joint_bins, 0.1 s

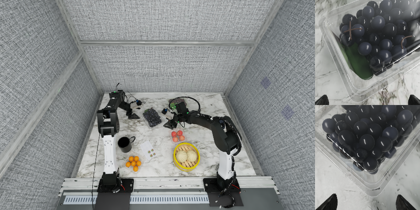R joints 28 115 76 -15 -28 -32, 394 -2 64, 22 65 -73, 94 -34 -2, 70. L joints 3 140 121 -72 45 92, 473 209 71, 1 -71 -71, -100 -3 1, 91. Camera -114 69 889, 63 -1 -77, -1 -100 0

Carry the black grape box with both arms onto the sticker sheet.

130 133 130 132 130 130 195 125 128 121 137 128 124 255
